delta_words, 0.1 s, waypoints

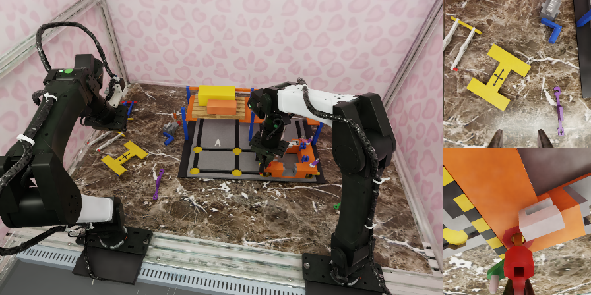R 137 655 529, -6 99 -10, 88 1 -48, 8. L -293 538 567, 6 91 42, 99 0 -15, 30. Camera 746, 0 74 67, 100 0 0

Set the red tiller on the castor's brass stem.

R down 3 tipaway 1 close 8 L right 1 up 1 cw 1 open 1
